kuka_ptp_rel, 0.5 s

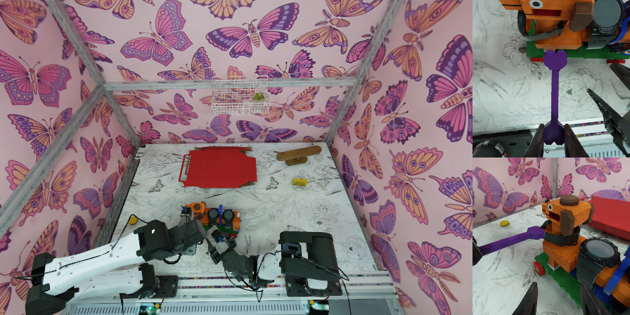R joints 83 103 28 60 42 9, 156 76 116, 74 64 -20, 65 -76 1, 43. L joints -67 60 52 -70 -17 -59, 120 151 157, 35 -7 -93, -11 -99 4, 21. Camera -107 -27 906, 63 0 -77, -1 -100 -1

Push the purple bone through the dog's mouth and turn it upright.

R: PTP_REL {A1 -0.15, A2 -1.03, A3 -0.60, A4 -0.60, A5 -0.91, A6 0.35}
R: GRIP(43.8)
L: PTP_REL {A1 0.28, A2 0.17, A3 -0.04, A4 0.20, A5 0.07, A6 0.41}
L: GRIP(0.0)
